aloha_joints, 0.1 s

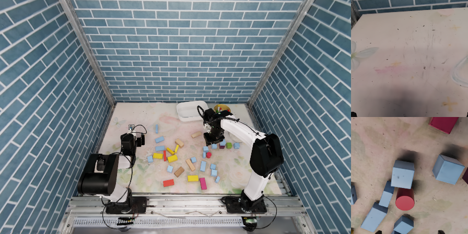R joints 25 105 85 -70 0 9, 306 -158 117, -1 0 -100, 29 -96 0, 47. L joints -1 87 21 43 -9 3, 381 320 97, 91 13 -40, 9 -99 -11, 94. Camera -122 62 884, 64 -1 -77, 0 -100 1
[-0.020, 1.524, 0.363, 0.746, -0.151, 0.051, 1.00, 0.436, 1.838, 1.486, -1.226, 0.003, 0.152, 0.50]

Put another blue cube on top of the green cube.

[-0.020, 1.524, 0.363, 0.746, -0.151, 0.051, 1.00, 0.449, 1.881, 1.475, -1.166, 0.008, 0.328, 0.51]
